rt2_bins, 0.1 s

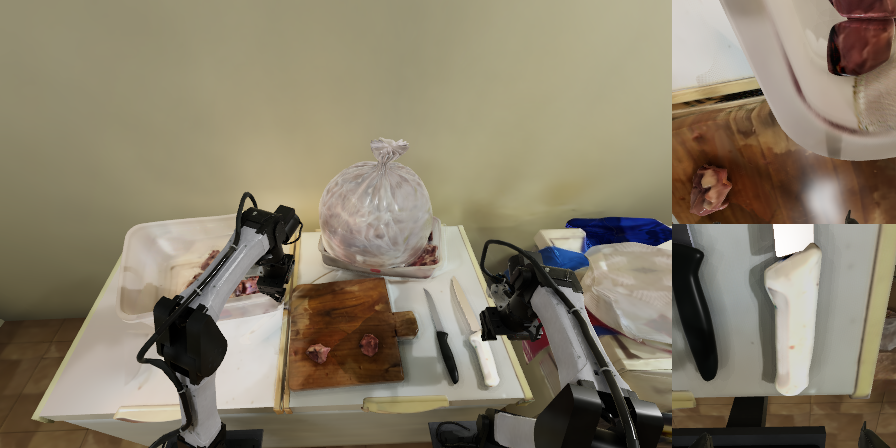R 200 -366 152, 1 -1 -100, -2 -100 1, 64. L 334 159 182, -3 0 -100, 98 -20 -3, 52. Camera -89 6 886, 68 0 -74, -3 -100 -3

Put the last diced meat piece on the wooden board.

0 128 128 128 128 128 128 78 134 138 128 128 128 135 109
